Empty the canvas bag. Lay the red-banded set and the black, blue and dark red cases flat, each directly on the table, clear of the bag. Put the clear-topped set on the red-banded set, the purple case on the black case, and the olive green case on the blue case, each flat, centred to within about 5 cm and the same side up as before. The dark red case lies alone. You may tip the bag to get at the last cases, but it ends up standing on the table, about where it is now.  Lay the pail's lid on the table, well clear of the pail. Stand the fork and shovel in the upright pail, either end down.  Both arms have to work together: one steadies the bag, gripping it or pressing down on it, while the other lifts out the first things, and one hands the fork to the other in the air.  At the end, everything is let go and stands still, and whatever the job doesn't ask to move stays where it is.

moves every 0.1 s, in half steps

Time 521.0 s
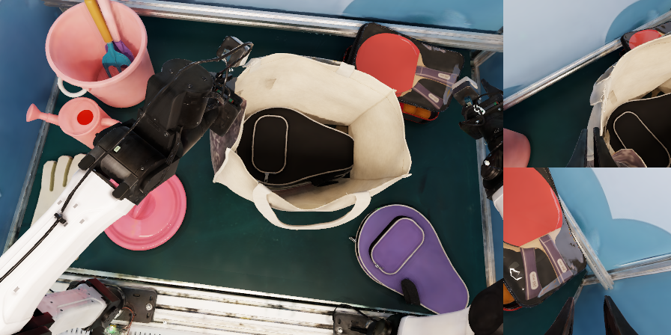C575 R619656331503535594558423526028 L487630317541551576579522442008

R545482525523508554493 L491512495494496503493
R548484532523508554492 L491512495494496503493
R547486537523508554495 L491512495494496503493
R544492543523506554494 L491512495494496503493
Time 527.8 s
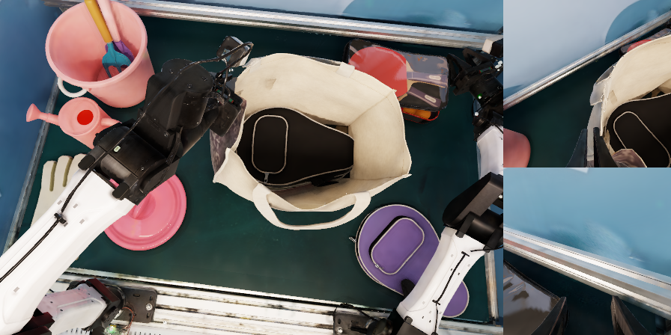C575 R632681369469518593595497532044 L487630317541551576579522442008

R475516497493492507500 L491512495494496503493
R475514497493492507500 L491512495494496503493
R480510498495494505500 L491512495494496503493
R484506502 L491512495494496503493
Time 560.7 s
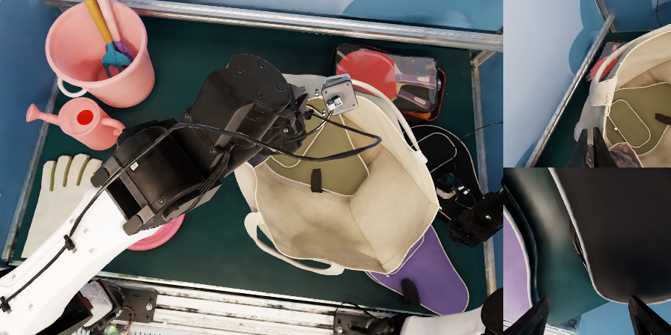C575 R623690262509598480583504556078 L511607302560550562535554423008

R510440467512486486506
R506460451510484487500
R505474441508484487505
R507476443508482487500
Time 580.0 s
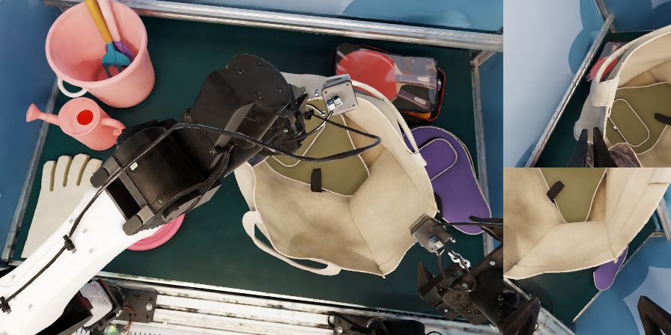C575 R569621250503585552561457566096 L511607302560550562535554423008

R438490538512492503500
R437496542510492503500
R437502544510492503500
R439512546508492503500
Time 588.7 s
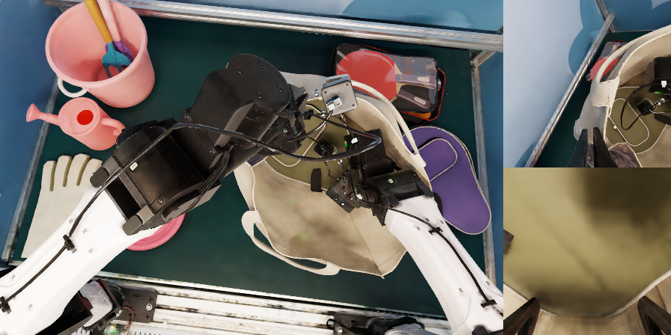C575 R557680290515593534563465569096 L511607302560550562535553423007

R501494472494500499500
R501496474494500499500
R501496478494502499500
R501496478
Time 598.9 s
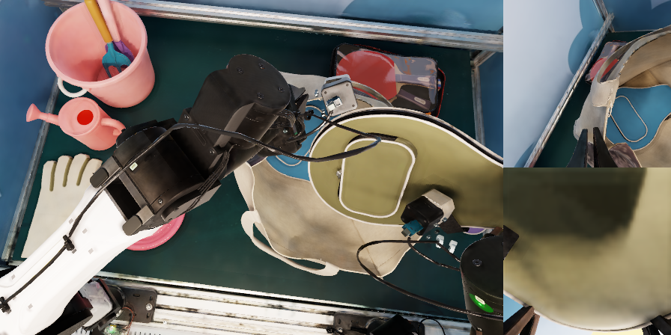C575 R579594260557540571498414550093 L511607302560550562534553423007

R558476499502514534490
R553476504506510535490
R549484502504506534490
R544488501504502532490
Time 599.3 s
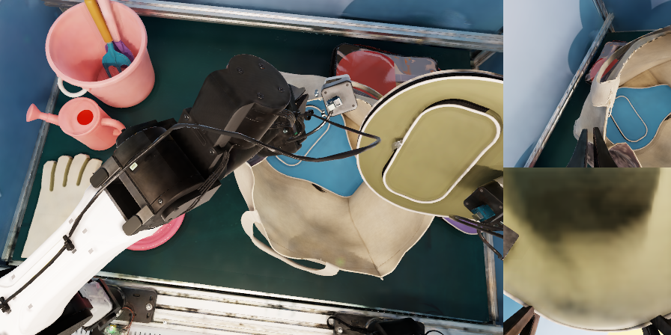C575 R591589258558549565520414547093 L511607302560550562534553423007

R538494501502500532490
R536500502502500532490
R539510505500500532490
R543518509500504534490
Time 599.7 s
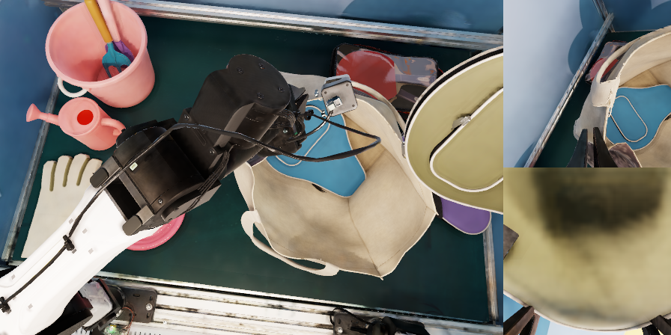C575 R601588257555557561539418542093 L511607302560550562534553423007

R551530518498506532490
R554540526498508531490
R554552530495508525490
R556554529495510521490
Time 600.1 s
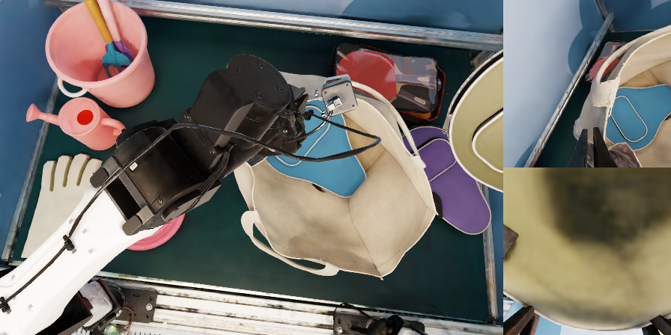C575 R611593259551567554554426540093 L511607302560550562534553423007

R556560525492512517490
R559562525490514513490
R555572521487514512490
R551576520485512510490
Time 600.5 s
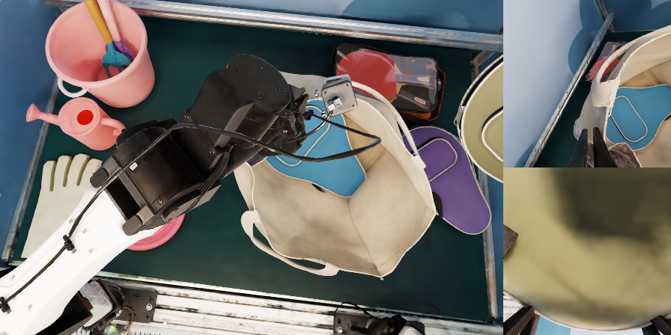C575 R618604262548576544563435543093 L511607302560550562534553423007

R542582517483510510490
R540580515481510508490
R538584511479510509490
R535588510479510509490
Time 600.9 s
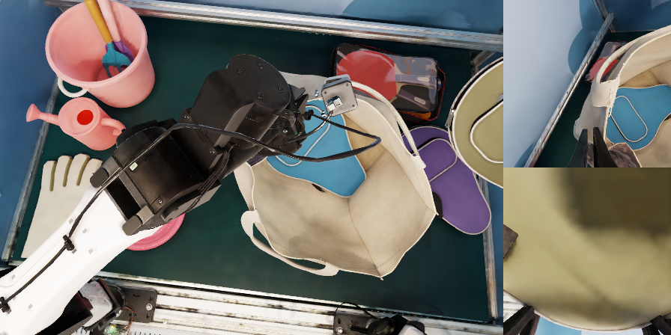C575 R622616265543584534569445548093 L511607302560550562534553423007

R533592508479508511490
R531592506479508511490
R529592505479508511490
R527594503477506511490
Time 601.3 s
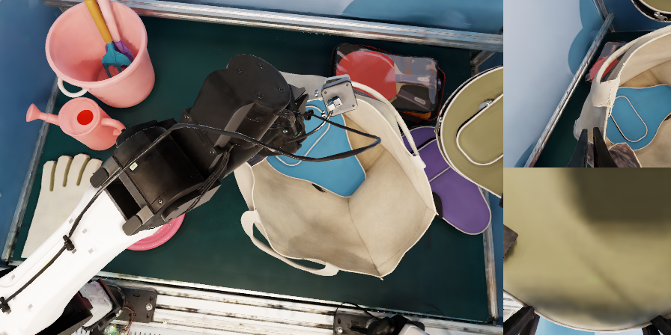C575 R625630267538590522573456552093 L511607302560550562534553423007

R524596501477506511490
R524596499475506511490
R520598498475506511490
R518598496475506511490
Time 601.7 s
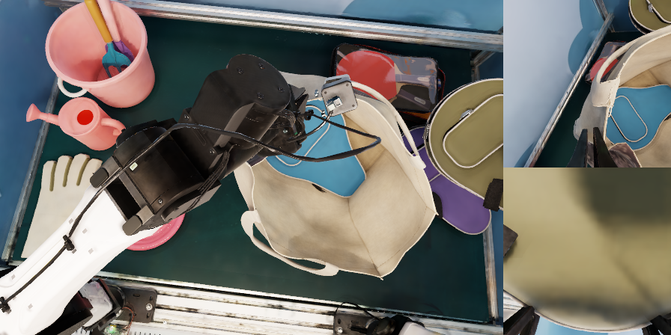C575 R628642268532594513576466555093 L511607302560550562534553423007

R515600492475504511490
R513600492475504513490
R511600491475504513490
R509600489473502513490
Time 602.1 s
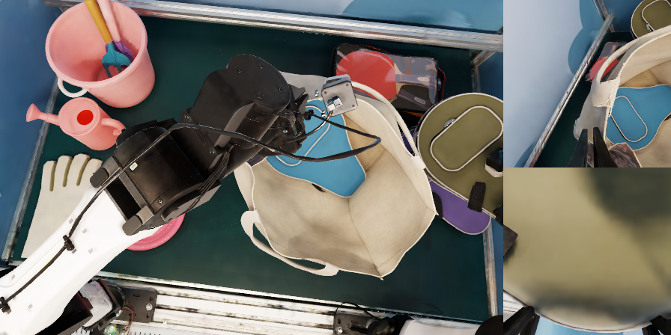C575 R630656270526597502579478558093 L511607302560550562534553423007

R506602487473502513490
R506602485473502513490
R502600484473502513490
R500590484477502513490
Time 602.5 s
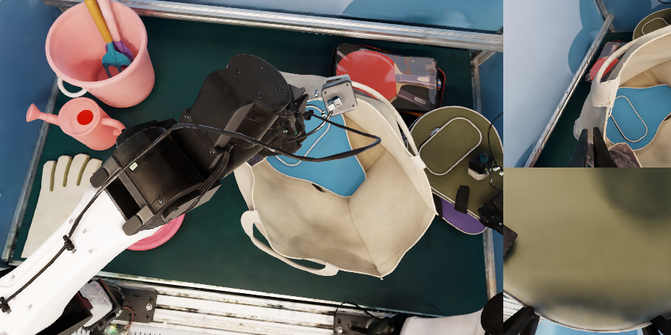C575 R632672271519598490580491559093 L511607302560550562534553423007

R496568482481502510490
R491556479485500508490
R489548475487500508490
R486546471487500508490
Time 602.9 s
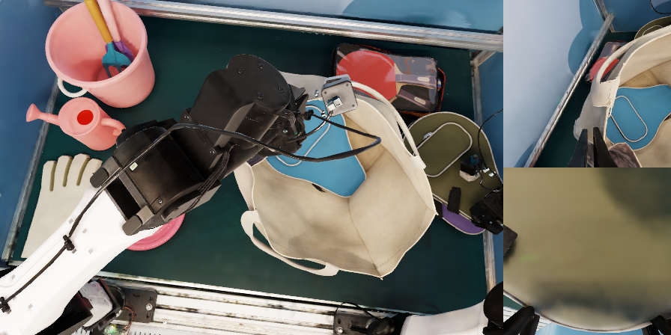C575 R632679271517598487581494559092 L511607302560550562534553423007

R484544470487500508490
R482540470485500508490
R482536470485500508490
R484534472487500508490
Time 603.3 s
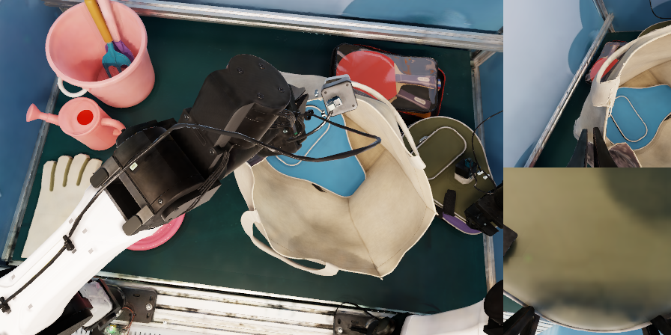C575 R631683270516598485581496559092 L511607302560550562534553423007

R486534471487500508490
R486536471489500507490
R487534475489498507490
R487528473489498507490
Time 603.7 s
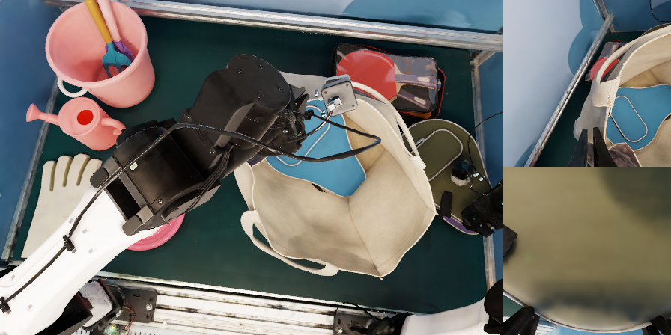C575 R631686270516598485581496559092 L511607302560550562534553423007

R487522475489498505490
R487520475489498505514
R487518473487498508506
R487516473489500507505
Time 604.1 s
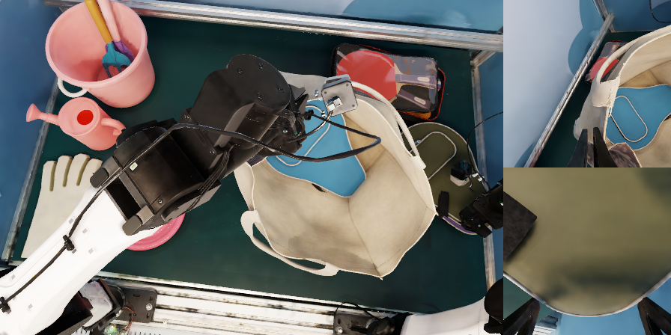C575 R631686270516598485581496559097 L511607302560550562534553423007

R487516475489498507500
R487512477489498505500
R492506483493500505500
R492506485493500505500
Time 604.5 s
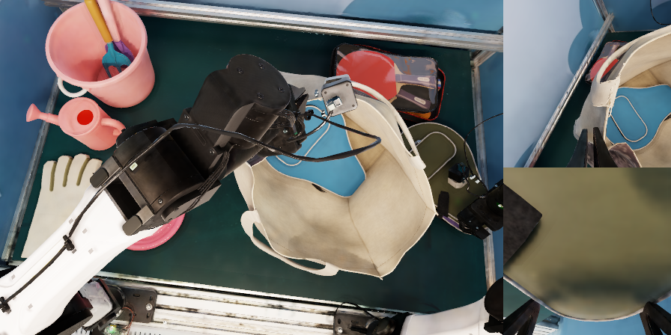C575 R631688269515597483581498559097 L511607302560550562534553423007

R492504487495500505500
R492504487495500505500
R492504487495500505500
R493504489495500505500
R493502489495500505500
R493502491
R493502491
R493502491
R495502493
R495502493
R495502493
R497500492
R497500494
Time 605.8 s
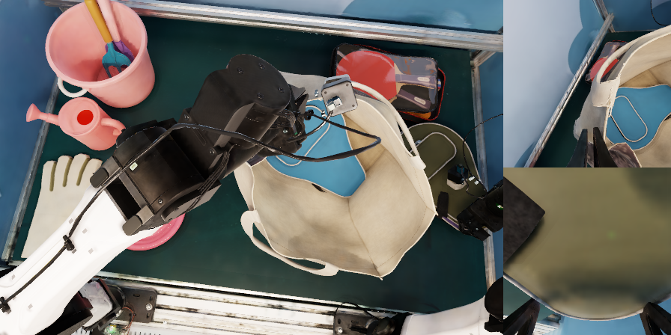C575 R630688268514597481581500559097 L511607302560550562534553423007

R497500494
R498502496
R498500496
hold
hold
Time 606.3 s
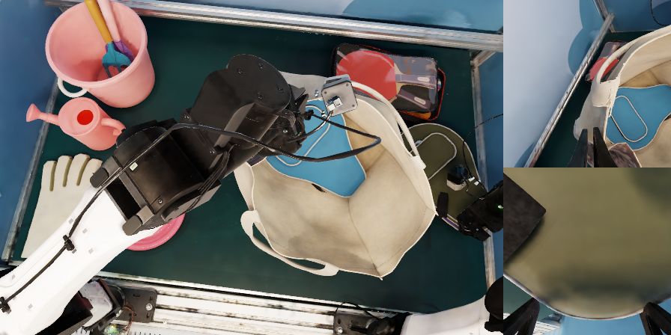C575 R630688267514597480581501559097 L511607302560550562534553423007

hold
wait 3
R500480502502500498500
R502456504
R501428508506500497500
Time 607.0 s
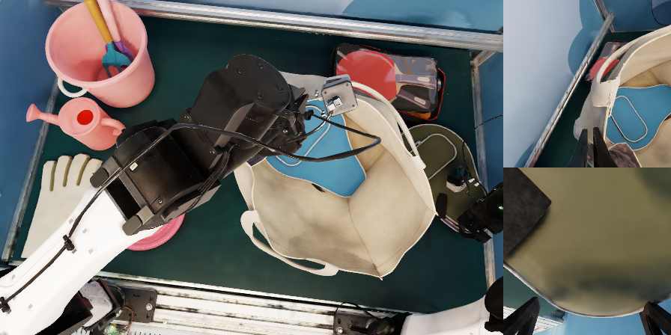C575 R629687266512597478581503559097 L511607302560550562534553423007

R502406518511502495500
R494392533533504488500
R481384543552506481500
R465364543568508476500
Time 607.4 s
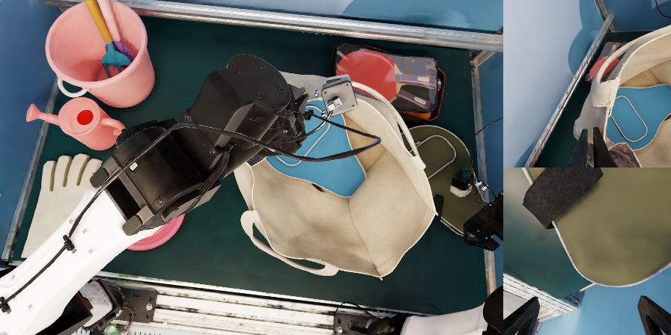C575 R623675261505597476582510557097 L511607302560550562534553423007

R457350542575510473500
R455348544579510470500
R455352546581510470500
R457356546581510472500
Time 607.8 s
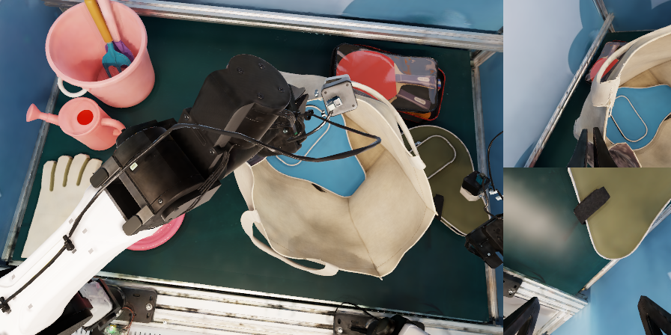C575 R612656257512599500584490553097 L511607302560550562534553423007

R461354547583510472500
R464352549585508471500
R464350549585506473500
R463344545587504473500
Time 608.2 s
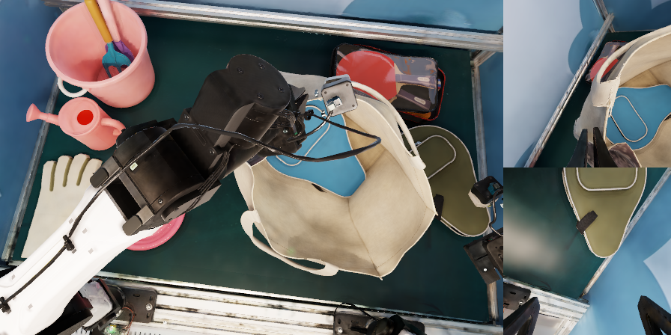C575 R603641254519595524585472544097 L511607302560550562534553423007

R463338541589504473500
R479362545575502475500
R474354535578502476500
R469346528580504476500
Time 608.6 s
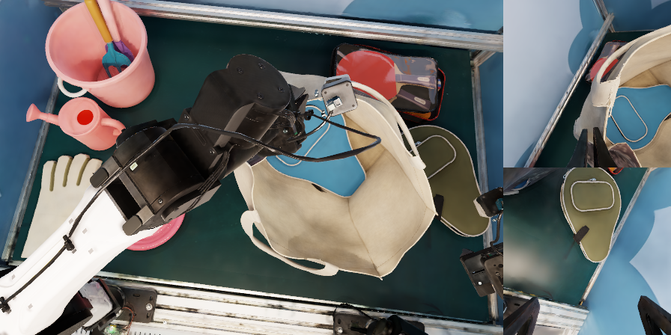C575 R596631252524588541584460537097 L511607302560550562534553423007

R454346520580502478500
R449346510578500480500
R443372515565494488500
R440398523552490496500
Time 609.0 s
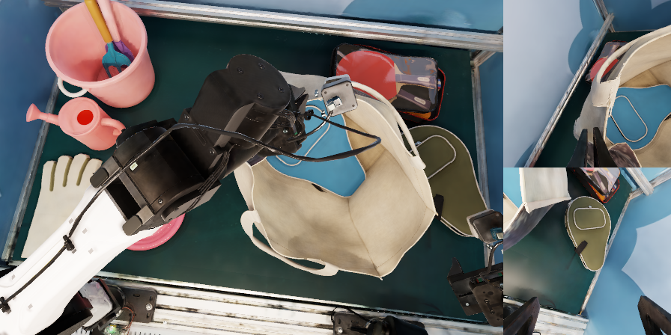C575 R586622248524580555581452533097 L511607302560550562534553423007

R433424530538484501500
R431440533533482506500
R432450535529482510500
R432458537528482515500
